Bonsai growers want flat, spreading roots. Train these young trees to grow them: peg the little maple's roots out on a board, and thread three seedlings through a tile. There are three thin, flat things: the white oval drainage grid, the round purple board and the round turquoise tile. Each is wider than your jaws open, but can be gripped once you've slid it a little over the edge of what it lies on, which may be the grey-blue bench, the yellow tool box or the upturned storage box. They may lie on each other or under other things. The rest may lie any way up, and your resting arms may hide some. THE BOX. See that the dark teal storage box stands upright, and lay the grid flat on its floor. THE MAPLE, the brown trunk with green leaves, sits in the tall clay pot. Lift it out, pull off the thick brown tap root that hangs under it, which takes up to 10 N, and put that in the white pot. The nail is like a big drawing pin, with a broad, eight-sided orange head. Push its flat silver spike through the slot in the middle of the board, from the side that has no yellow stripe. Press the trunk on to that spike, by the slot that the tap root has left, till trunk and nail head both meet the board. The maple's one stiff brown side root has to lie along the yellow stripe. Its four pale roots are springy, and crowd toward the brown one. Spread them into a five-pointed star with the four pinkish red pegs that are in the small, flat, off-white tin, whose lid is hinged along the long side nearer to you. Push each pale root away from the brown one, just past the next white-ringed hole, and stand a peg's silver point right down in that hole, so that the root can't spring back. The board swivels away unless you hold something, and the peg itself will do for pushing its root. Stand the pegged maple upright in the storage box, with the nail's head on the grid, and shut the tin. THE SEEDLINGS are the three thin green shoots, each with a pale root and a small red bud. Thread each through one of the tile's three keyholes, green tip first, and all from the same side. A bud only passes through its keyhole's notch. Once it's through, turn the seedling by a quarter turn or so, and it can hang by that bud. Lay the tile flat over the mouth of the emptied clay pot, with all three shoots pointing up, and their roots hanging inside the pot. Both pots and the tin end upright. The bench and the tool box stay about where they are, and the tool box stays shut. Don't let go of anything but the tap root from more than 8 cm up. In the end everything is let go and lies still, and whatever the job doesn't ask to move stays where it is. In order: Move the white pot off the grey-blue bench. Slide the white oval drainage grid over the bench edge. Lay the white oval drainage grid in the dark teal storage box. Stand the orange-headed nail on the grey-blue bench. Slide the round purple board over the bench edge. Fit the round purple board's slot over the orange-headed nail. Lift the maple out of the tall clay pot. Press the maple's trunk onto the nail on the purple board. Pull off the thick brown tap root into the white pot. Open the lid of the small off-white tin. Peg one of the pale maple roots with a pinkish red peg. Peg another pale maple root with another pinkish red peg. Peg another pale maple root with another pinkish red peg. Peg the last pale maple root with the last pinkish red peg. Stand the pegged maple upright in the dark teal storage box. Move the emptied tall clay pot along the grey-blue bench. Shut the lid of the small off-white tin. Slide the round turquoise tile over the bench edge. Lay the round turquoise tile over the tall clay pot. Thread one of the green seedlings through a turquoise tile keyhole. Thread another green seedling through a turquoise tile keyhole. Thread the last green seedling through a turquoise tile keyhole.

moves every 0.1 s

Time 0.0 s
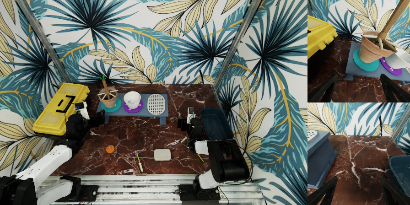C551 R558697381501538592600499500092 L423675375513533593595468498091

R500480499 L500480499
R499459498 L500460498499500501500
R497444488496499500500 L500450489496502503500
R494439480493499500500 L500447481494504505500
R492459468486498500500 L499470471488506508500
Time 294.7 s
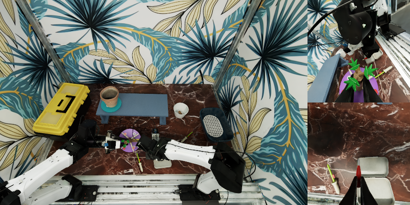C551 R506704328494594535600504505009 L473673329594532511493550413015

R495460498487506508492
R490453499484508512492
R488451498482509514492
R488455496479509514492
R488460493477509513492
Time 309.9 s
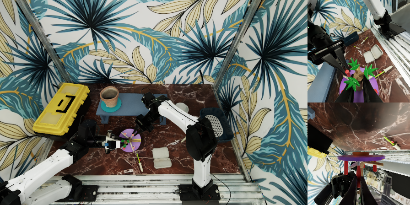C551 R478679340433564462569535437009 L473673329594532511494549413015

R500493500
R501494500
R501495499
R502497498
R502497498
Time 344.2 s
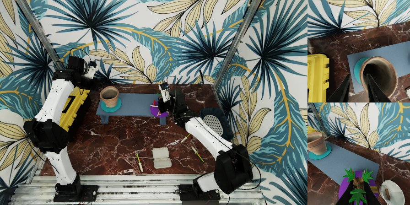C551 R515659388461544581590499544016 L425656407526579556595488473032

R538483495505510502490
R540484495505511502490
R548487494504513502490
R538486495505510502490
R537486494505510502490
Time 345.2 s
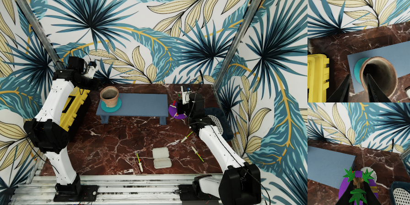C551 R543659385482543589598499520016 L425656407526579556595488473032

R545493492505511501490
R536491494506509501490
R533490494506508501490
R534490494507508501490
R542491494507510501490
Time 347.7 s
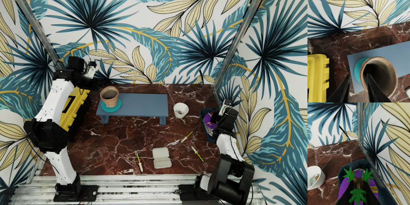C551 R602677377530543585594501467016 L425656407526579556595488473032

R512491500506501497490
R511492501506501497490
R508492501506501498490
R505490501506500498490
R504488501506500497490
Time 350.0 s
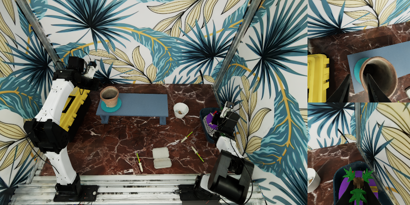C551 R605680377531537587594500466016 L425656407526579556595488473032

R501538502
R501533502
R501528503
R501520503
R501515502
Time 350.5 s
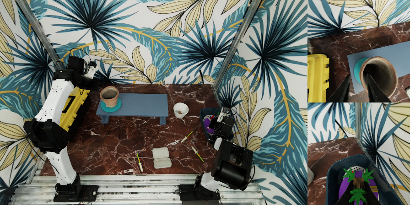C551 R605691377531539587594500466016 L425656407526579556595488473032

R500512501500500499490
R499513499498500500490
R499516498496500501490
R498520496495500502490
R497522496494500502490
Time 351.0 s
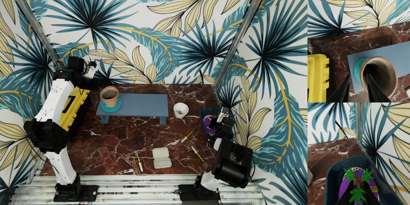C551 R605691377531537587594500466016 L425656407526579556595488473032

R497524495493500503490
R497523495493500503490
R497523494493500503490
R497523494493500503490
R497523495493500503490
R497522495493500503490
R497522495493500503490
R497522495493500503490
R497522495493500503490
R498518496494500502490
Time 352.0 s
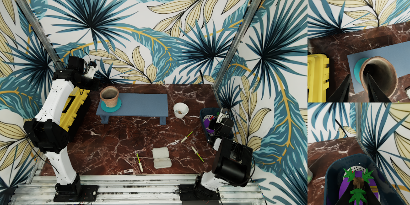C551 R605693377531538587594500467016 L425656407526579556595488473032

R498514497496500502490
R499510497497500501490
R499507498
R499504499498500500490
R500501500499500500490
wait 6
L504508502
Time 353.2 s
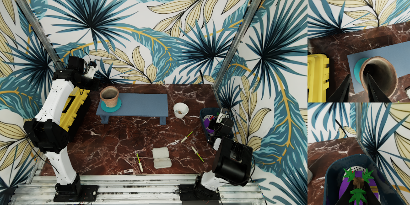C551 R605693377531538587594500467016 L425656407526578556595488473032

L508515504
L508520503
L508518502
L506512502
L503507502504499500500
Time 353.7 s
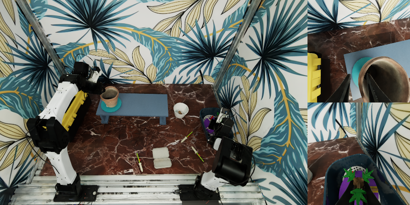C551 R605693378530538587594500467016 L427666408527580553595486473032

L502504501504499500500
L502502500505499500500
L502493500506499501500
L501491499505499501500
L500491498503500501468
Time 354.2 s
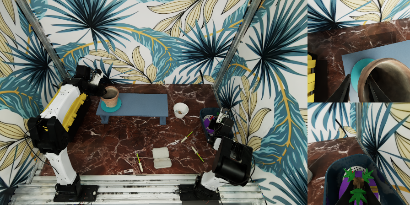C551 R605693378530538587594500467016 L428670408528579555595486472025

L499491497503499501468
L497492497502499501484
L497492497502499502483
L498492497502499501483
L498485497
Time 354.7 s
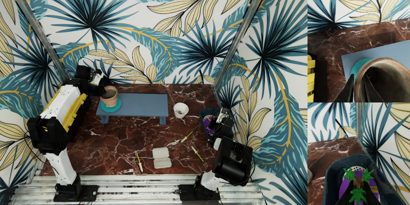C551 R605693378530538587594500467016 L428670408527579555595487473018

L498478498
L499472498
L501465499
L503469502504501498490
L504479503503502498490
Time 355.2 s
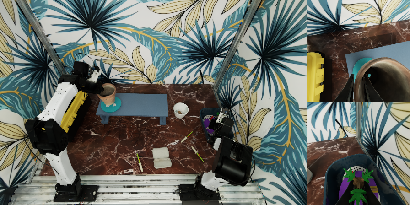C551 R605693378530538587594500467016 L426663407524579556596489474018

L504490502
L504492503
L504490505503502498490
L505489506503501498490
L505490506503501498490
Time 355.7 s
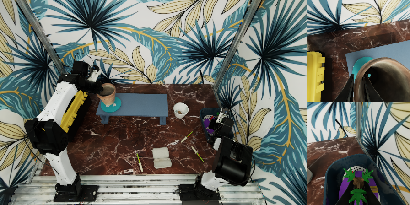C551 R605693378530538587594500467016 L426661407524579556596489475018

L504494505502501498490
L504501503
L504505502
L503504502
L502501501
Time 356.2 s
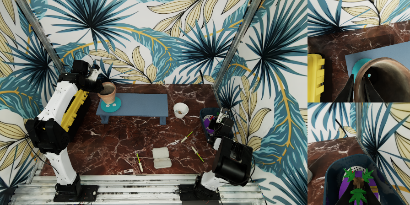C551 R605693378530538587594500467016 L427661408525579556596488474018

L502499500
L501497500
L501497500
L501497500
L500497500
L500497500
L500498500
L500498500
L500498500
R500500500500500500526 L510499498
R500500500500500500526 L521500497501499501490
R497497493500500500521 L534500494
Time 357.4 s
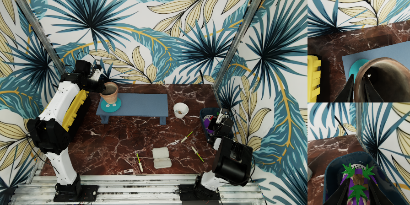C551 R604695377530541586594500467040 L432661408526578556595488472018

R496488489503500499500 L539501491502497502490
R496485490504500498500 L524502492501496502490
R496482488505500498500 L520500493502494503490
R496483486504500498500 L521494494504493503490
R497487487503500498500 L513492496504492503490
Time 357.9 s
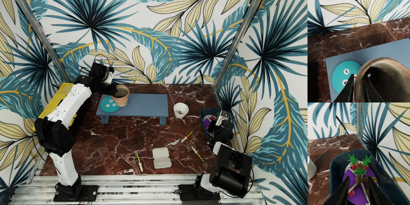C551 R602692371530541586594500467040 L448663405526579556595490471018

R498486486503500498500 L520493494504493503490
R497486485503500498500 L524494493504493503490
R497489487503500499500 L515493496504493503490
R493486489501497496500 L520494496504494502490
R489486491499493494500 L523494497504493503490
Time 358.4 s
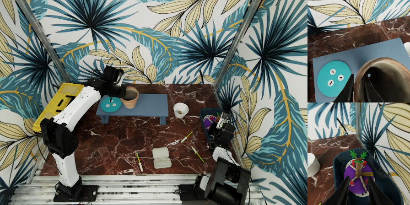C551 R600689366531541586594499466040 L460663401524578557596491472018

R489488493499493495500 L514494501504492503490
R486488493499491494500 L517500502504493503490
R483490492497490493500 L515511503503493503490
R476487488495487491500 L506524506502493504490
R471485485494484489500 L501532508501494504490
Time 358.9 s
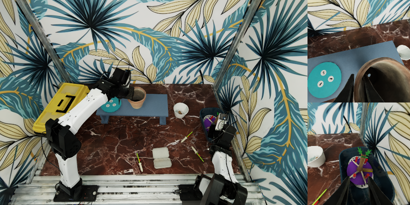C551 R595685361527544586596490475040 L470662399523576561596492473018

R466487482493481487500 L494532508500494504490
R463489481491478486500 L491524508501494504490
R461491481490477486500 L492513509502495503490
R460491481490477486500 L493508509503495502490
R460491480490477485500 L493507508502496502490
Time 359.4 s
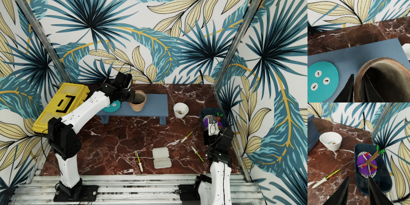C551 R582682352513551585596473501040 L470668399522577561596493474018

R461492479490478485500 L492508506501496503490
R463494478490478485500 L491508505501496503490
R466496478490480485500 L491509505501496503490
R468497477491481485500 L492508504500496503490
R468499477491481485500 L494504503500497502490
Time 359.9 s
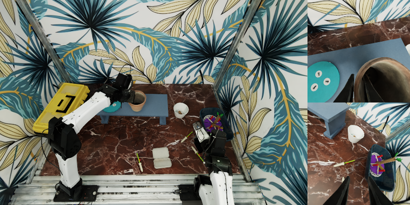C551 R565682343498562579585460533040 L469669400519576561597495476018

R470499477492482485500 L497501503
R471499478492483485500 L498501502
R472499478493484485500
R474500479493485485500
R476502480494486485500
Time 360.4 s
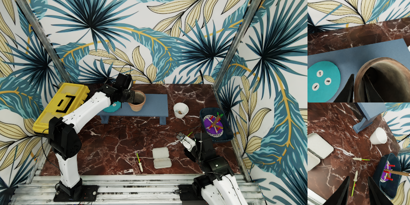C551 R550685332487574566561453564040 L469670400518576562597496477017

R477503481494488486500
R476506482494489487500
R475506483494490488500
R475506485495491489500
R473507485495491490500
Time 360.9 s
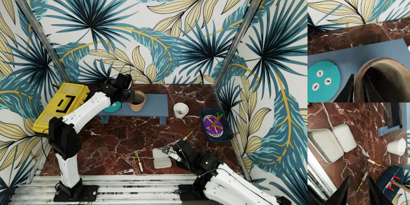C551 R537692322489585552531454583040 L469670400518576562597496477017

R471509485495490490500
R468510485495489491500
R477504493497494496500
R476505493498494498500
R475505493498494499500
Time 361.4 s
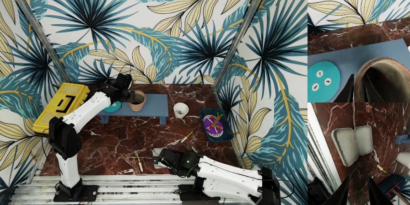C551 R530699315496591542510459591040 L469670400518576562597496477017

R471507491497492498500
R471507493497493499500
R474506495497494501500
R475503495498495504500
R477502496498496504500
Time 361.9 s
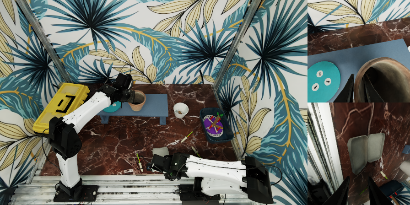C551 R524704312501593537497463593040 L469670400518576562597496477017

R478502496498496504500
R480501497498497504500
R480501497498497504500
R480501497498496503500
R481501497498496503500
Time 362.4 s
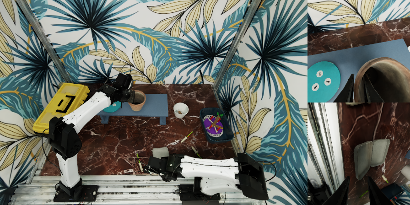C551 R521706310501594535493465594040 L469669400518576562597496477017

R483499498499497504500
R485497499499498505500
R487496500500498505500
R488496500500499504500
R488496500500499504500
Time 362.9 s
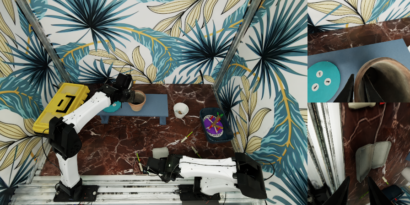C551 R520707310501594534492466594040 L469670400518576562597495477017

R488496500500499504500
R490497500500499503500
R493499500
R497500500
hold
